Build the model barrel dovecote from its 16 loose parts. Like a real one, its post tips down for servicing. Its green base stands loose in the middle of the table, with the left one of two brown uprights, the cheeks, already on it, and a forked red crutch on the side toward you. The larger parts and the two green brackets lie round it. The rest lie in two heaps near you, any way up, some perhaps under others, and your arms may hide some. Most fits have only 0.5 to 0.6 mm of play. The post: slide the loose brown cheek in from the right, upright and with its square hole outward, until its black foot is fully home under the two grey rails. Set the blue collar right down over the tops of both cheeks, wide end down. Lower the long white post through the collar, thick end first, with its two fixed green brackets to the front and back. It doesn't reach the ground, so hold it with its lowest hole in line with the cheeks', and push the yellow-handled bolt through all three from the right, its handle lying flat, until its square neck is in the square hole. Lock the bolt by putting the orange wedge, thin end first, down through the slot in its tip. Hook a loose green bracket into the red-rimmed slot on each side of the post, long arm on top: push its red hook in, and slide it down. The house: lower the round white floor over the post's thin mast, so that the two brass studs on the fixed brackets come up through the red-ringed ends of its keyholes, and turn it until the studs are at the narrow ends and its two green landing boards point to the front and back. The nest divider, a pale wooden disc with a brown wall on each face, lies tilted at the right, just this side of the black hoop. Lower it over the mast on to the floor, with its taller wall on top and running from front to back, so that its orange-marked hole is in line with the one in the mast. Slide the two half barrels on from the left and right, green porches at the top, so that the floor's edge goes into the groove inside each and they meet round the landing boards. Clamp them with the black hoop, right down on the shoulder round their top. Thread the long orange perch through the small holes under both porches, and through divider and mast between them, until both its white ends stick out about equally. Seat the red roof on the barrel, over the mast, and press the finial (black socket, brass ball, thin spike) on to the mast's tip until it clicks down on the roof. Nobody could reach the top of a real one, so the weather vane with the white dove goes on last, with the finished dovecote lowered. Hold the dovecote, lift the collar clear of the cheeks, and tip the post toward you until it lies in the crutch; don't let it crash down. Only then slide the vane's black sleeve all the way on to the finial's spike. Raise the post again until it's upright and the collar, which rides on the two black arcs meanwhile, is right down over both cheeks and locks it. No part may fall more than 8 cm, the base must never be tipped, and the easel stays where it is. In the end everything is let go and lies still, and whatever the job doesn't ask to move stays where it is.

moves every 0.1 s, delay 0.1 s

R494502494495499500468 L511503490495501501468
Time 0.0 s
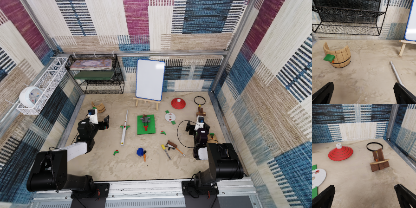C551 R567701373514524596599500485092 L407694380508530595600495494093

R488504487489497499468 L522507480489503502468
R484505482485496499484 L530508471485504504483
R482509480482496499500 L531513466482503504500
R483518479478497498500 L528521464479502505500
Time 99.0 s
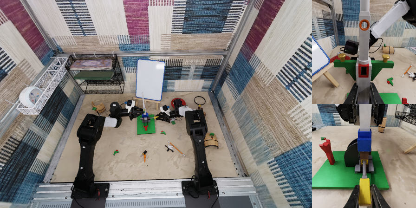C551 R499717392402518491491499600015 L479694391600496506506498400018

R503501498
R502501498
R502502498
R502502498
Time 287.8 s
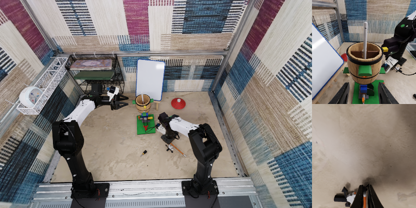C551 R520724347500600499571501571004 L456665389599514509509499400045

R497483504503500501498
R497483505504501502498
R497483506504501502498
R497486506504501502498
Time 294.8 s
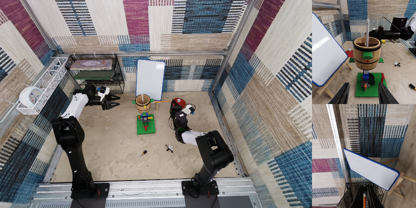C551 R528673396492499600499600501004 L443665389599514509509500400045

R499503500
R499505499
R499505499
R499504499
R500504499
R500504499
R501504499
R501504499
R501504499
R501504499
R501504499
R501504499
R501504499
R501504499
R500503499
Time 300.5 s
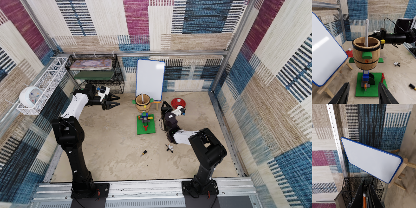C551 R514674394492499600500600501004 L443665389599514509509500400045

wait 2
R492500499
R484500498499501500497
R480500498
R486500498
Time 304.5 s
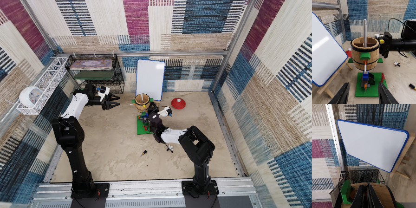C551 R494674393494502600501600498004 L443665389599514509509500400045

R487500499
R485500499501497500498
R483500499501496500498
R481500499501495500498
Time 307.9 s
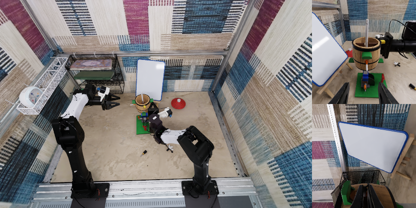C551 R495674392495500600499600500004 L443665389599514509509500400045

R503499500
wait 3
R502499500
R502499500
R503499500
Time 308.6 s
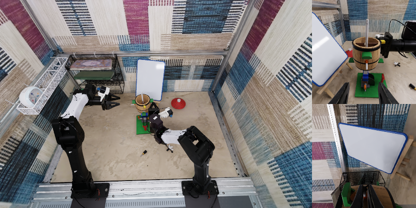C551 R496674392495500600499600500004 L443665389599514509509500400045

R503499500
R502498500
hold
hold
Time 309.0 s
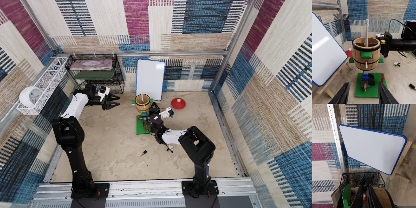C551 R497674392496500600500600500004 L443665389599514509509500400045

hold
hold
hold
hold
hold
hold
hold
R498499500
R497499500
R498499500
R498499501
hold
R498499501
R498499501
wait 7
R498500500
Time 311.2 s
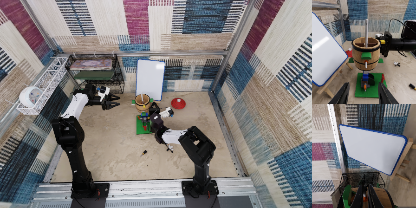C551 R497674392496500600500600500004 L443665389599514509509500400045

R497500500
R497500500
hold
hold
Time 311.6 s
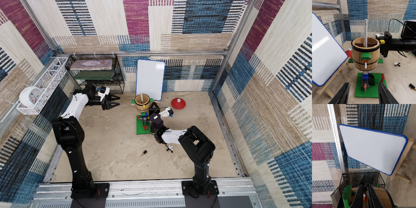C551 R497674392496500600500600500004 L443665389599514509509500400045

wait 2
R498500499
R498500499
R498500498
R498500499
R499500499
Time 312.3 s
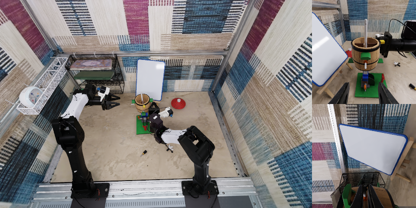C551 R496674392497500600500600500004 L443665389599514509509500400045

hold
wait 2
R500500500500500500514
R500500500500500500514
R500500500499500500511
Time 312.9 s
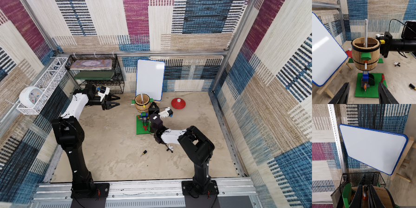C551 R496674392497500600500600500011 L443665389599514509509500400045

hold
hold
R500502500
R500502498
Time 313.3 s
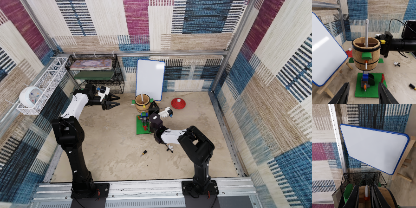C551 R496673392497499600499600501016 L443665389599514509509500400045

R500501497
R501500494
R502499491
R505500485
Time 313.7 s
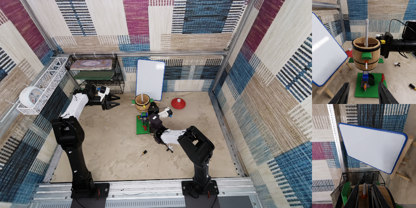C551 R495674392496501600500600499017 L443665389599514509509500400045

R508501478
R514509480500501494500
R519514485501502489500
R526521496500502481524
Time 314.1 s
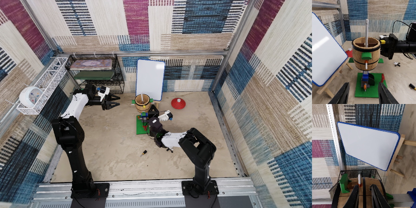C551 R496677386495502600503600498017 L443665389599514509509500400045

R530524503500502476524
R532523511499501473513
R532525517498500470500
R529527519497498469500
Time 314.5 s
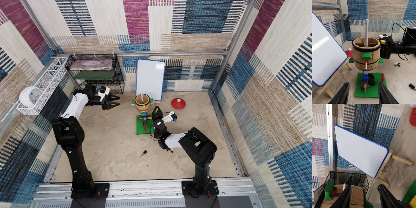C551 R504683387499504600523597496041 L443665389599514509509500400045

R527529520496497468500
R526528520496497468500
R526527521496497468500
R526524522496496468500
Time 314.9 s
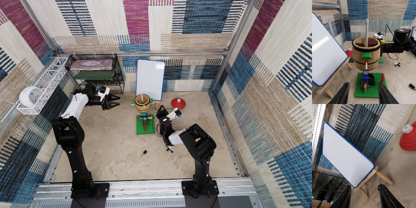C551 R514690395502509600550586491041 L443665389599514509509500400045

R526521523497496468500
R525517525498496469500
R524516526498496469500
R524517526498497469500
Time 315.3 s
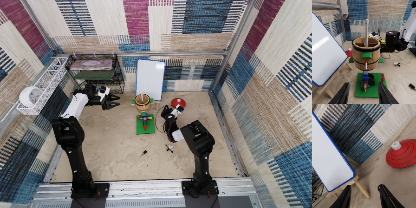C551 R523698402504514599573567487041 L443665389599514509509500400045

R525516525498497469500
R526517525497497469500
R528517525497497469500
R519512517498497477500
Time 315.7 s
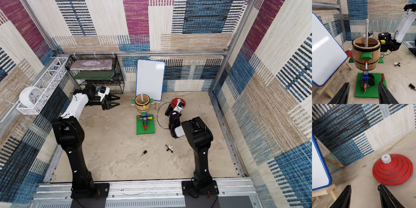C551 R532703411508516598589544486041 L443665389599514509509500400045

R517513515498497479500
R515512514498497480500
R516512516499498480500
R512509511499498485500
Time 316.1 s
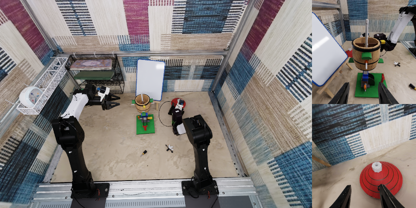C551 R538707416510517598596524486041 L443665389599514509509500400045

R513508509499499487500
R511505508500499489500
R511505508500499490500
R511507507500499491500
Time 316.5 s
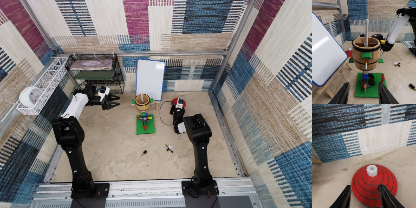C551 R541709419512517598598512486041 L443665389599514509509500400045

R510506506500499492500
R509505506500499493500
R509504507500499493500
R509504506500499493500
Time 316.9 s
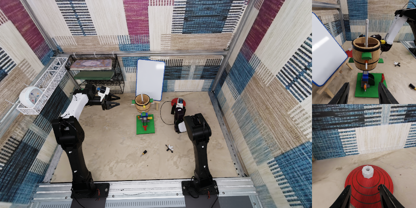C551 R543711421513517598599505486041 L443665389599514509509500400045

R507504504500499495500
R505505502500499497500
R504504501
R504503501
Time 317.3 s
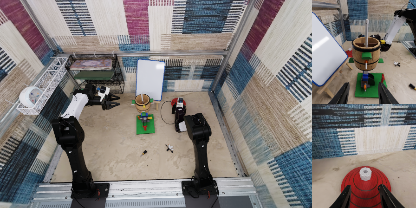C551 R544711422513517598599501486041 L443665389599514509509500400045

R504502501
R504502501
R503502501
R502500500
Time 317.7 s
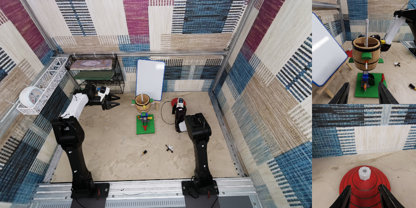C551 R545712422513517598599500487041 L443665389599514509509500400045

hold
R500497500
hold
hold
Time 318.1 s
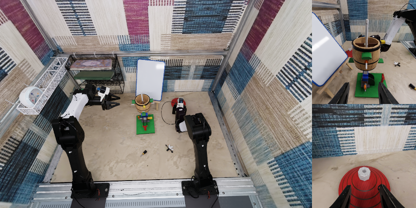C551 R545712422513516598599500487041 L443665389599514509509500400045

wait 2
R499501502500493499500
R497501505500485499500
R499502507500481499500
R498503507499479499500
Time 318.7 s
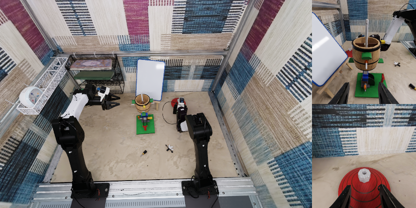C551 R546711423506516599600500494041 L443665389599514509509500400045

R493504507499477499500
R490504507499476500500
R492505507499477500500
R495506507498478499500
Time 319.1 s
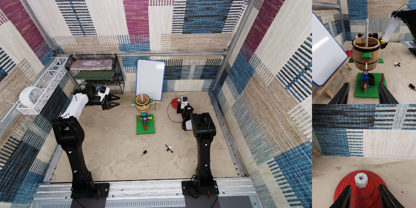C551 R548711426488515598599500512041 L443665389599514509509500400045

R491509509498484499500
R487511512497489499500
R484513511496493500500
R484514510496495500500
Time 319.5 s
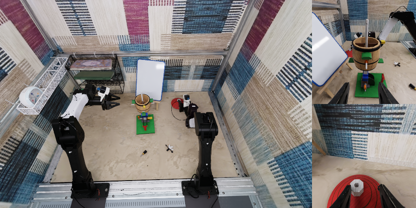C551 R550710430476513596597499524041 L443665389599514509509500400045

R487513507496496500500
R489513506496497500500
R491513503495498500500
R492514501495498500500
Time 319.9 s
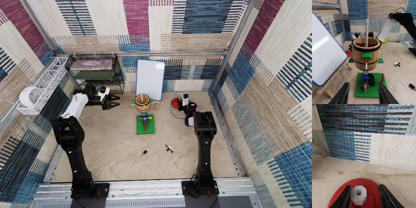C551 R548711433474512596596499527041 L443665389599514509509500400045

R492514499495499500500
R492514499495499500500
R492514499495499500460
R492514499495499500460
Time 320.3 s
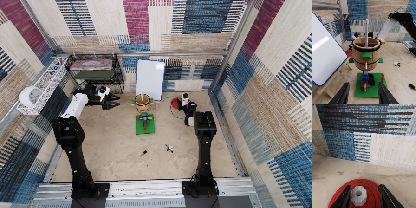C551 R547710433473512595596499528029 L443665389599514509509500400045

R496514499495500500483
R500515498495500500500
R500515498495500500500
R500515498495500500500
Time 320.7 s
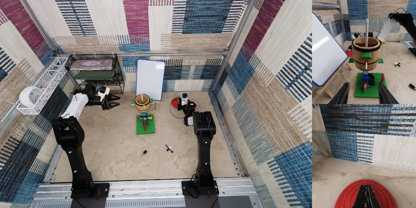C551 R546710434472512595596498529000 L443665389599514509509500400045

R500508498495500500500
R501501497495500500500
R501493497496500500500
R501486497496500500500
R501486497496500500500
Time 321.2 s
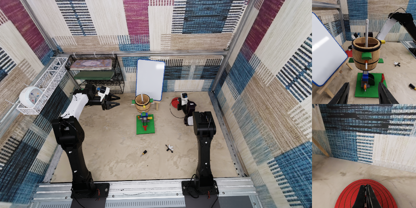C551 R546710434472513595596499529000 L443665389599514509509500400045

R501488497
R501487498
R501487498
R501487498
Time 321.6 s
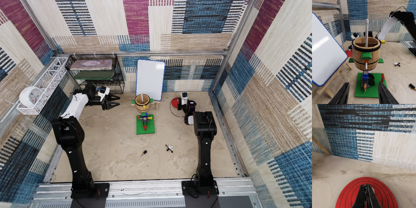C551 R546710433472517594596500529000 L443665389599514509509500400045

R501487498
R501487499
R501487499503500500500
R501487500504500500500
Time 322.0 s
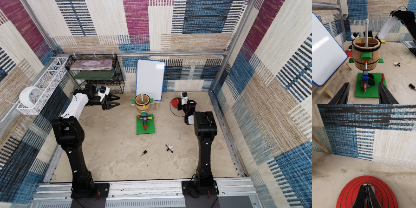C551 R546711433472520594596501529000 L443665389599514509509500400045

R501487501505500500500
R501486502505500500500
R501487502505500500500
R501487502505500500500
R501487503505501500540
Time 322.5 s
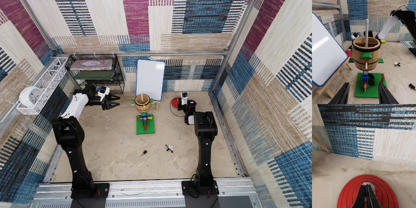C551 R546711432472520594596501529000 L443665389599514509509500400045

R501488503504501500540
R501490502503500500528
R501493502502500500505
R500497501
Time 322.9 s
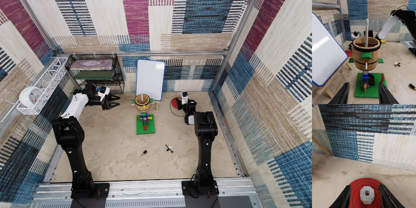C551 R546708433472517594596500529043 L443665389599514509509500400045

hold
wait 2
R502500497
R503500494
R503499491
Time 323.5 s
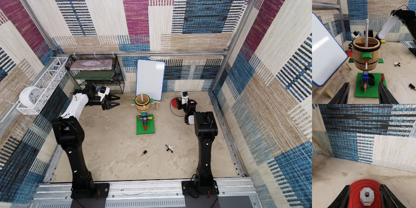C551 R546707433472516595596500529044 L443665389599514509509500400045

R502499489
R502499490
R503500490
R503501492
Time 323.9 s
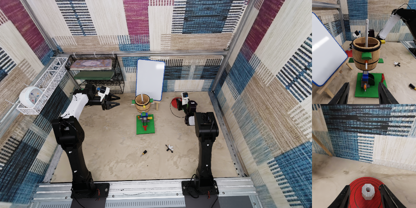C551 R546706430472516595596500529044 L443665389599514509509500400045

R502501494
R501501497
R500502497
R500502497
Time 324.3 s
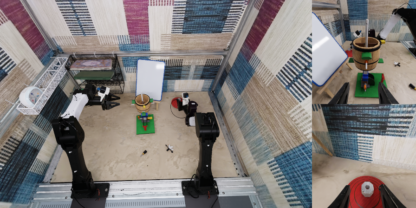C551 R546706429472516595596500528044 L443665389599514509509500400045

R500503497
R500502498
hold
hold
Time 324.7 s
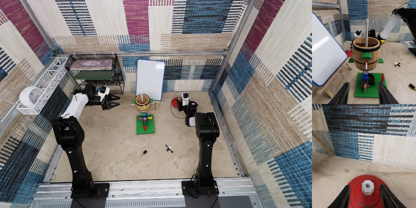C551 R546707428472517595596500529044 L443665389599514509509500400045

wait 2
R501507504
R501513508
R501517511
R500523514
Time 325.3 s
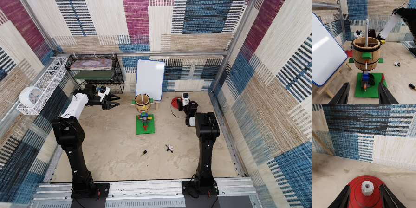C551 R547706429472516595596499529044 L443665389599514509509500400045

R498528514
R497529513
R497524511
R497521510
